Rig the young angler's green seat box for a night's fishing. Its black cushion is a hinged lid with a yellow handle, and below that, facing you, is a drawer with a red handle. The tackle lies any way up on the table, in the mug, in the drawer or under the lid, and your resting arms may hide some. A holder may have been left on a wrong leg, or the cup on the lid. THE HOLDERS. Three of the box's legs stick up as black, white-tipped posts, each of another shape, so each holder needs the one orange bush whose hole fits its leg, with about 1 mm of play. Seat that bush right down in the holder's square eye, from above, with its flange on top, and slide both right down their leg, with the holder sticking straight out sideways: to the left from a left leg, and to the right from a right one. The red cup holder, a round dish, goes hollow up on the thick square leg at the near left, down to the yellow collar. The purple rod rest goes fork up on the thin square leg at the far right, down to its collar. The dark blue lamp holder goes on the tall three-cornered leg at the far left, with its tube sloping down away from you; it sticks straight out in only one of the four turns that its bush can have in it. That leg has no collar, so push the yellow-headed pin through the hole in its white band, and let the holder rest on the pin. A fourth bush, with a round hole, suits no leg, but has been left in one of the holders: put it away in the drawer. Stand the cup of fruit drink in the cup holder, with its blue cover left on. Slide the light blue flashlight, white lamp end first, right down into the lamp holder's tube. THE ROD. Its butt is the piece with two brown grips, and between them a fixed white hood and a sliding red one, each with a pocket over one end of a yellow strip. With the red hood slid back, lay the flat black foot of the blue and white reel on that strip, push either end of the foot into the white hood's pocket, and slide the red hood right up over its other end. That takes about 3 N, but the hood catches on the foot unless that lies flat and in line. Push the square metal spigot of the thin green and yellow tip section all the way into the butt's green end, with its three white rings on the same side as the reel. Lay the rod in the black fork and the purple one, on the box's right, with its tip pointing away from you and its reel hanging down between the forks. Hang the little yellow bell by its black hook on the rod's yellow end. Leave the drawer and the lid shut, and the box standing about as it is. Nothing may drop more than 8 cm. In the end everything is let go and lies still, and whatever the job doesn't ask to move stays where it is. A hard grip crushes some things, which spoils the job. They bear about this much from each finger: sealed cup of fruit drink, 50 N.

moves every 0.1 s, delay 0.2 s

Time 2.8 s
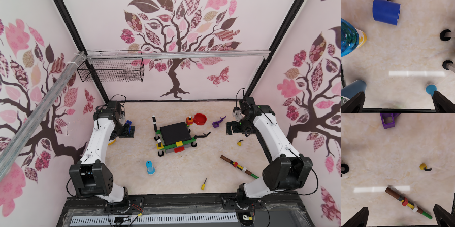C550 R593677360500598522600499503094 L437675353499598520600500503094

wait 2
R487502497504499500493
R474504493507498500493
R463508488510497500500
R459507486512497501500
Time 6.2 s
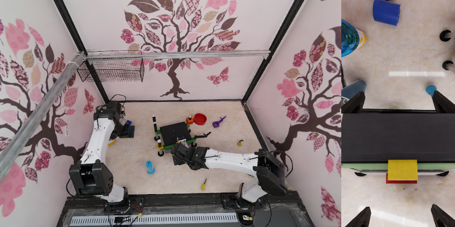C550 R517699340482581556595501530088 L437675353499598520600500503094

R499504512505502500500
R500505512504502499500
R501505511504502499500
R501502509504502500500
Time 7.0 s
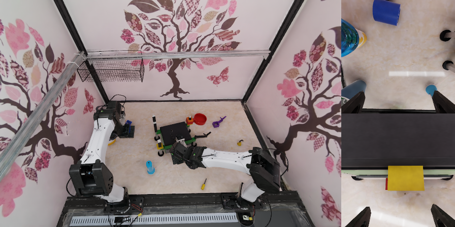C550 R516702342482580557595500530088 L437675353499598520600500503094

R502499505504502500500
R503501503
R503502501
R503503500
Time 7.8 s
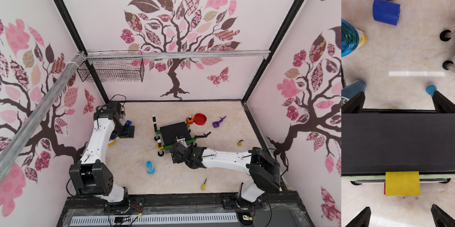C550 R516701344483578560596499528088 L437675353499598520600500503094

hold
R498510505
R497517510498499500500
R497518511
R495516511
R492512509
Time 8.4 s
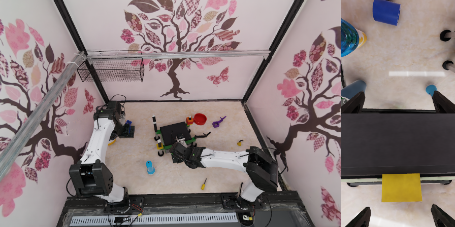C550 R516704346485578560596498527088 L437675353499598520600500503094

R491511509499498502500
R493510508
R493508506
R493506505499498502500
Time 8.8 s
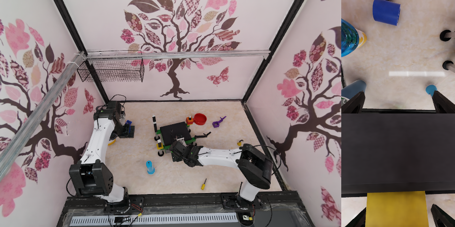C550 R516708349486578560596497526088 L437675353499598520600500503094

R493506505499498502500
R493507506
R493507505
R494504503
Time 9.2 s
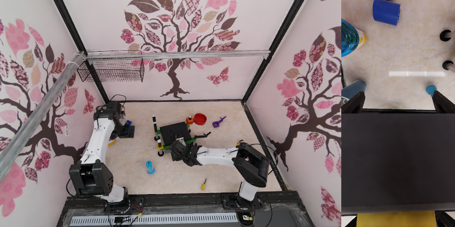C550 R516710351486578561596497526088 L437675353499598520600500503094

R494501501499498503500
R494500500499498503500
R495500500
R496501499
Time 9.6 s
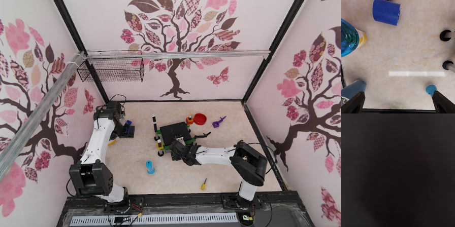C550 R515712352485578561596497526088 L437675353499598520600500503094

R497501499
R498501499
hold
hold
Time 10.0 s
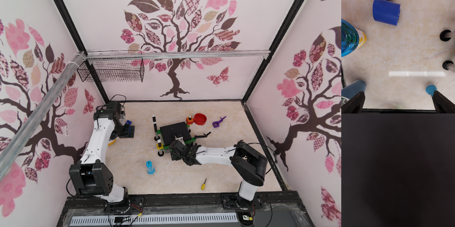C550 R514712352484578560596499527088 L437675353499598520600500503094

hold
R500500500500500499471
R501500500500501499471
R500500500500501499485
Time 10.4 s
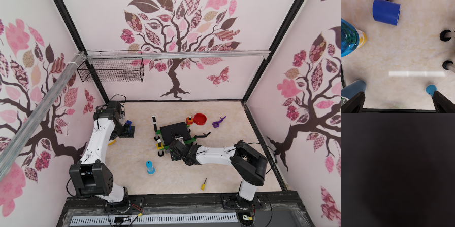C550 R514712352483578560596500528081 L437675353499598520600500503094

R500500500500500500495
R500500500500500500495
R500500500500500500495
R500500500500500500505
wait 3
R500495493501501500500
R500491486502501501500
R505492478
R510494470502501499500
R512494466
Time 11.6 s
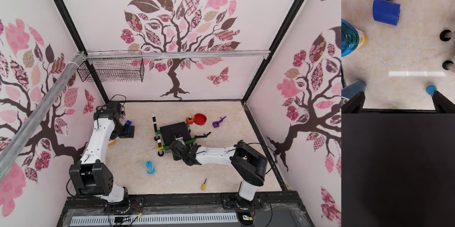C550 R514712351483578560596500528064 L437675353499598520600500503094

R512494466
R513495466
R513495467
R513495467
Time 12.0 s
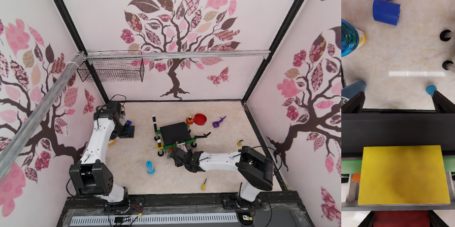C550 R517712342483578560596500528064 L437675353499598520600500503094

R513495469
R510494477
R510494480
R509494482
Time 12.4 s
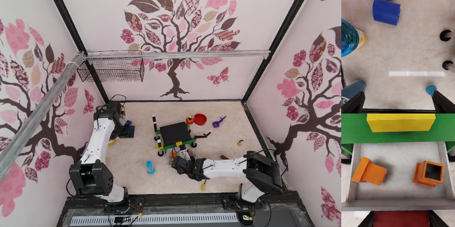C550 R519712333483578560596500527064 L437675353499598520600500503094

R510494481
R509494486
R509494488
R509494489
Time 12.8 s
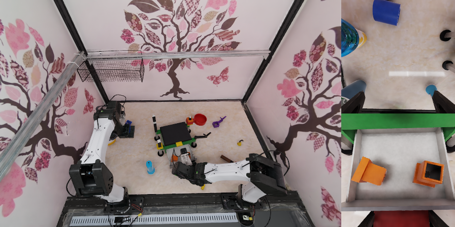C550 R520712328483578560596500527064 L437675353499598520600500503094

R509495488
R508494491
R507494495
R506497498501500499500
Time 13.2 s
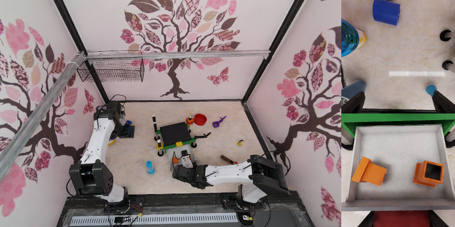C550 R521712325483578560596500527064 L437675353499598520600500503094

R505499500
R504501501500500499500
R504501501
R503501500
R503501500
R503501499
R503500500
R503500500
R503501499
R503501500
R503501500
R503501499500499499524
R503501499500499499524
R501499500500500500514
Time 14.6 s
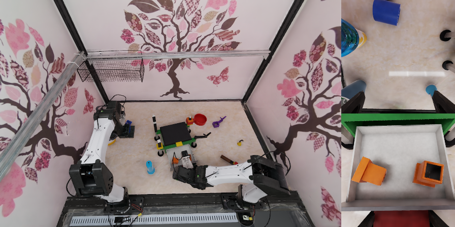C550 R521712324483578560596499527068 L437675353499598520600500503094

R497495501
R497495501
R497495501
R497495501
R497495501
R497496501
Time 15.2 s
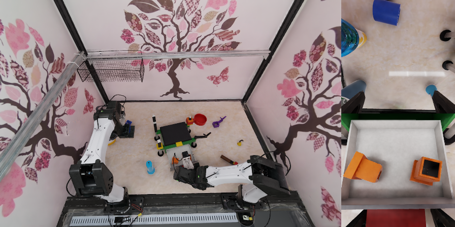C550 R523713324485579560596498528087 L437675353499598520600500503094

R497497501
R497497501
R498498500
hold
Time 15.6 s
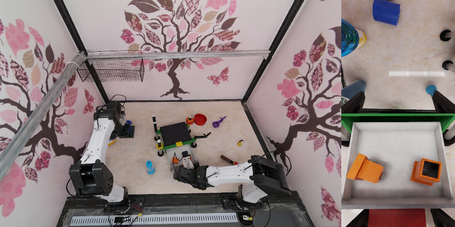C550 R522713324484578560596498528087 L437675353499598520600500503094

hold
hold
R499484492501500502500
R499469485502500503500
R503457483505500504500
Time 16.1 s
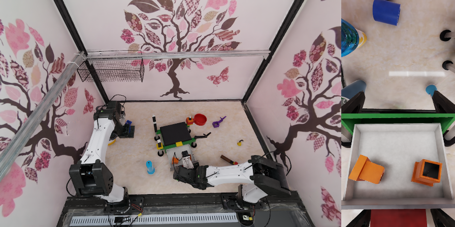C550 R522712324484578560596499527087 L437675353499598520600500503094

R510455485507500502500
R521464506514503500500
R526471525520505498500
R517475536525504499500
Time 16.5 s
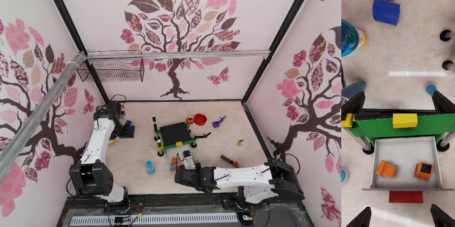C550 R521698320477575562596506529087 L437675353499598520600500503094

R508477539527503500500
R493483536526502500469
R484487531523501501469
R482493527520501500483
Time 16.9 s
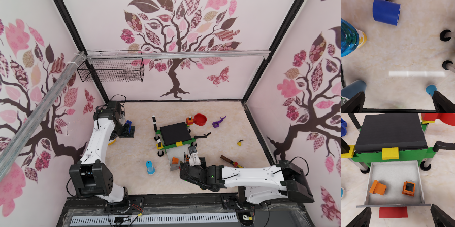C550 R525690328478560577597503526080 L437675353499598520600500503094

R486500521515501498500
R490503517511500499500
R492504515507500499500
R495507513505500499500
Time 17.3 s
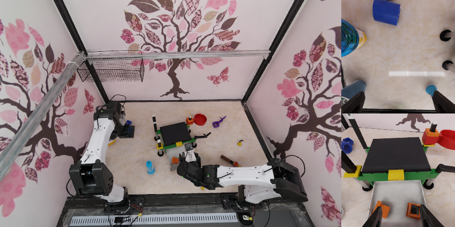C550 R520686335477546585597501526056 L437675353499598520600500503094

R495509511503500498500
R495510509503499498500
R495511509
R495512508
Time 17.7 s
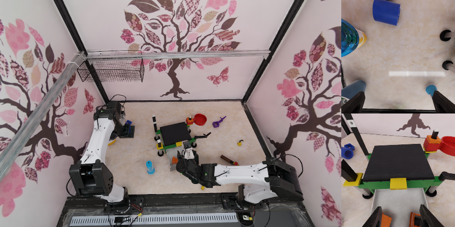C550 R518686339476542587597501526056 L437675353499598520600500503094

R496512505
R497512502
R498511501
R498511500
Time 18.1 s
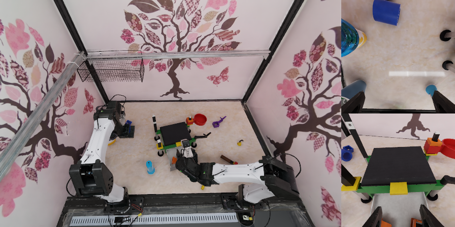C550 R517686341477541588597500525056 L437675353499598520600500503094

R499512500499498498500
R499512500499498498500
R500511500
R500507500
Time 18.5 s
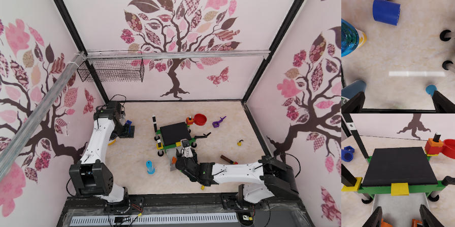C550 R517686341476541588597501526056 L437675353499598520600500503094

R499503500
hold
hold
hold
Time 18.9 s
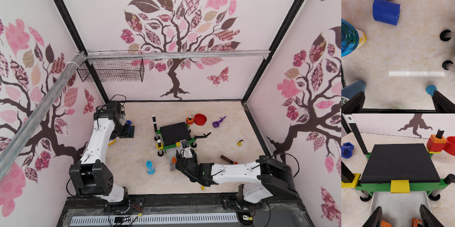C550 R517689341475542588596499527056 L437675353499598520600500503094

hold
R496502510
R492503518501500501500
R491502518
R489499516501499503500
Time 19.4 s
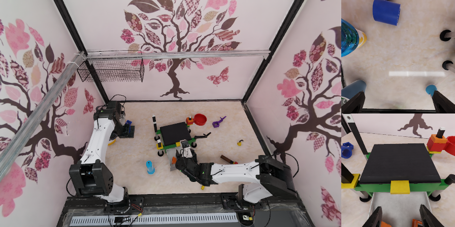C550 R517690343476542588596499527056 L437675353499598520600500503094

R488496513501499504500
R489497514501499503500
R489496512501499503500
R489494511502499504500
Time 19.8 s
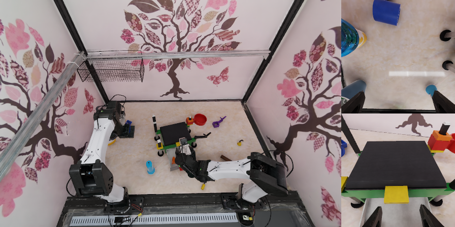C550 R517694348478543587597497526056 L437675353499598520600500503094

R488492510502499504500
R489493510502499504500
R490494510501500503500
R490493509501500503500
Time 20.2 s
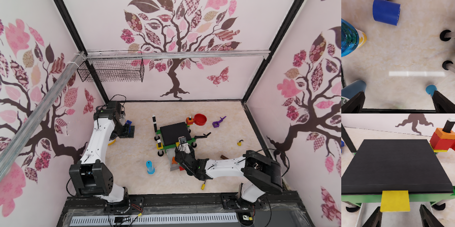C550 R516696351478543587597497526056 L437675353499598520600500503094

R490491506502500503500
R491490504502499503500
R492490503502499504500
R492490503501499503500
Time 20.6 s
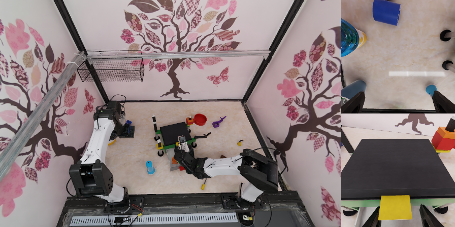C550 R515697352478544587597496526056 L437675353499598520600500503094

R493491503501500503500
R494492502
R497495501
hold
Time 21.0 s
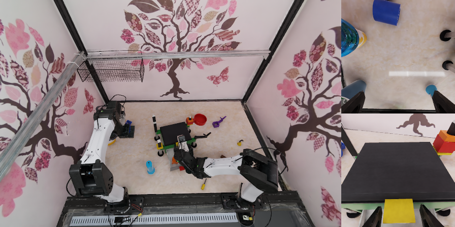C550 R514696353477542588596498526056 L437675353499598520600500503094

hold
hold
R500500500500500500476
R500500500500500500476
R500500500500500500488
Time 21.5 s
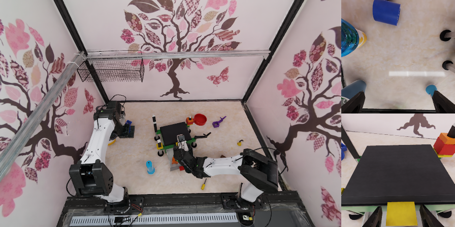C550 R513695353477542588596499526050 L437675353499598520600500503094

hold
hold
hold
R500500500500500500506
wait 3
R501492500
R503485500
R503474501
R503463503499500500500
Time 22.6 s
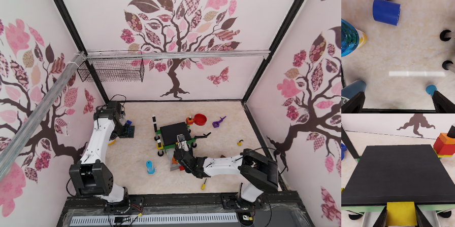C550 R513695353477542588597499526036 L437675353499598520600500503094

R502453507
R501447511
R500446515501501500500
R499446519
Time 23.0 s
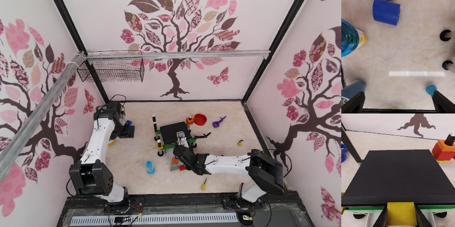C550 R513688354477546586596499527036 L437675353499598520600500503094

R497453524501500499500
R496461527500500498500
R496466529
R495471531499500496500
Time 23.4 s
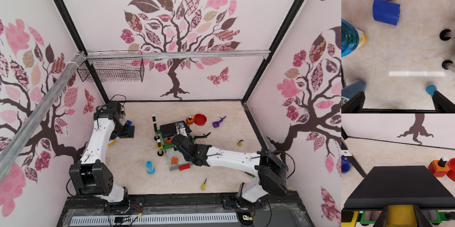C550 R511675360477547585597500526036 L437675353499598520600500503094

R495477532498499497500
R494480534498499497500
R493484535498499497500
R493487537498499497500
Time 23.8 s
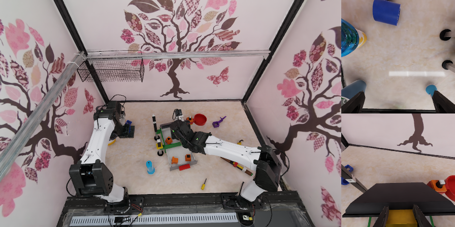C550 R509664370478547585597500526036 L437675353499598520600500503094

R492492538498499497500
R492495538497499497500
R492500538497499497500
R492503536498499497500
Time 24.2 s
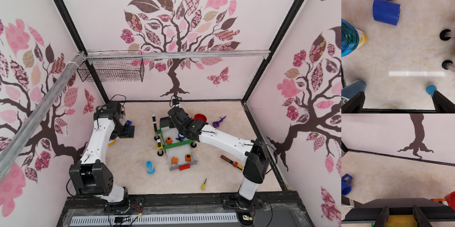C550 R506658382478548585597500525036 L437675353499598520600500503094

R495505526498499497500
R496508521498499497500
R497509518498499497500
R497509518499499497500
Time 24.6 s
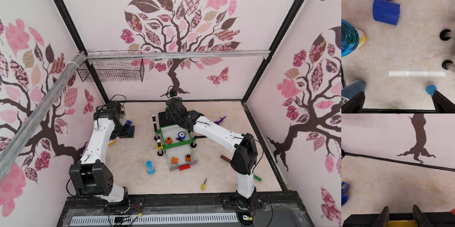C550 R503657393478549584597500525036 L437675353499598520600500503094

R497510516499499498500
R498510513499499498500
R498509512499499498500
R498510512499499498500
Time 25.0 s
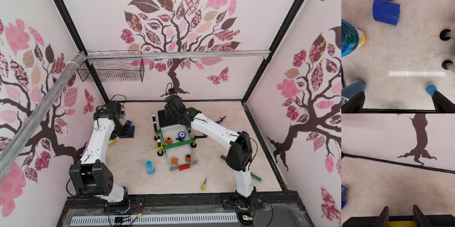C550 R501658398478550584597499525036 L437675353499598520600500503094

R499509509498499498500
R500509505498499498500
R501508503498499498500
R499505503500499499500
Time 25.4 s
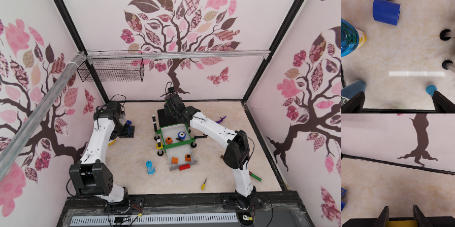C550 R501658401478550584597500525036 L437675353499598520600500503094

R498501504501499500500
R498502504
R498502504
R498502504
R498502504
R498502504
R498502504
R499502504
R499501503
hold
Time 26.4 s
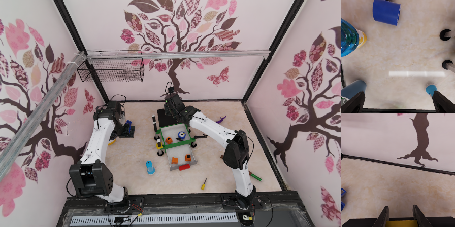C550 R501658401478549584597500525036 L437675353499598520600500503094

hold
hold
hold
R500500499500500500520
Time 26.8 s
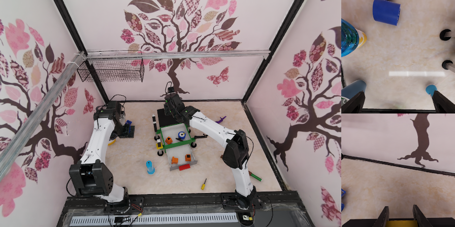C550 R500659402478549584597500526036 L437675353499598520600500503094

R500500499500500499520
R500500499500500500512
hold
hold
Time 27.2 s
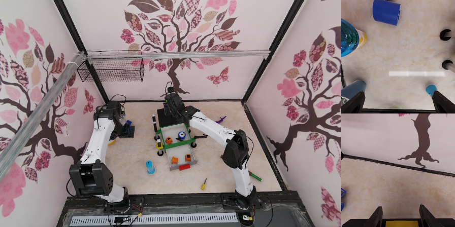C550 R500659402477549584596499527055 L437675353499598520600500503094

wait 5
R503497485499501500500
R506493470498501499500
R507492472
R511484466498501498500
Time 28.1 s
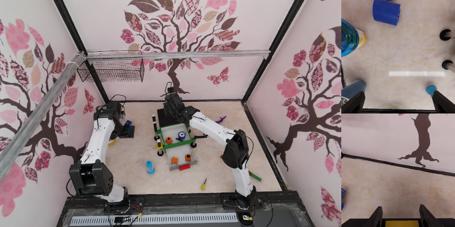C550 R500659402477549584596499527055 L437675353499598520600500503094

R515479465497501498500
R532480471492502498500
R544478479488502500500
R544482485487501500500
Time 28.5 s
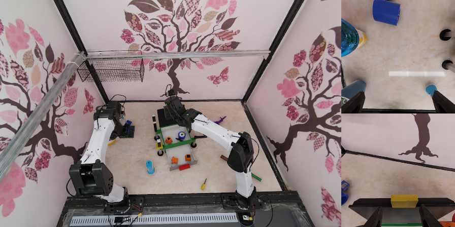C550 R502657394478552582596499527055 L437675353499598520600500503094

R544498486484501499500
R540510482482499498500
R536519477480498497500
R536525476480497496500
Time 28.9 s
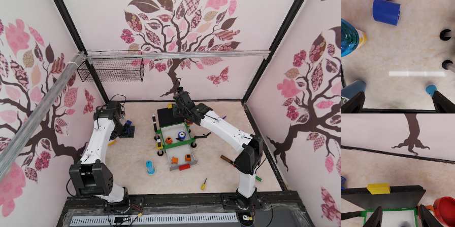C550 R514655391480561576597502524055 L437675353499598520600500503094

R537529475480497496500
R537532475479496495500
R526520478485496497500
R524515480486496497500
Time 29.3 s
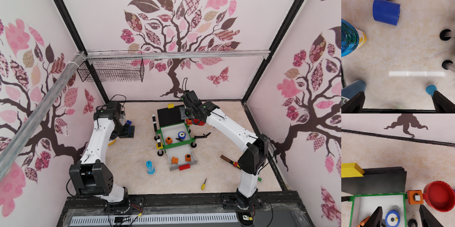C550 R524664388482575564597503523055 L437675353499598520600500503094

R524513480487496498500
R526512480487496498500
R526512481488497498500
R517506482491497499500
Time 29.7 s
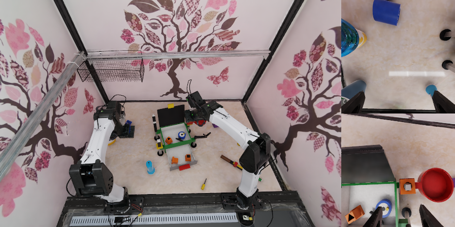C550 R530671386483583554597504524055 L437675353499598520600500503094

R508503487495496500500
R503501492497497500500
R502502495498497500500
R502502498
